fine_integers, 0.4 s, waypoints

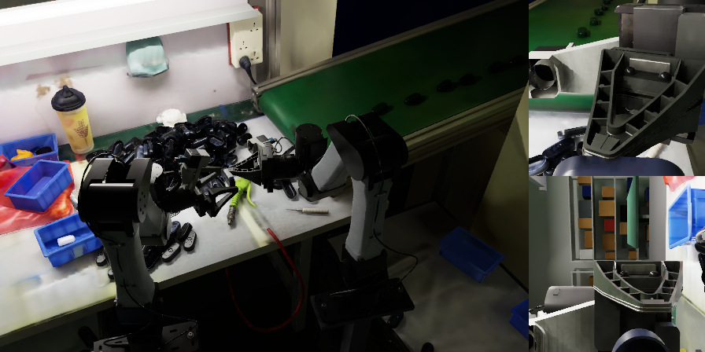R 292 -12 181, 15 99 0, -2 0 -100, 1. L 280 10 162, 28 -96 -2, -96 -28 2, 77. Camera -576 127 935, 73 -18 -66, -24 -97 0
29154,-1241,18058,-15702,1344,-1043,102,28035,982,16192,14317,-10596,13940,7667

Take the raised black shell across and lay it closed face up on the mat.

29148,-1242,18050,-15702,1346,-1041,0,28299,917,17241,14092,-10703,14214,7272
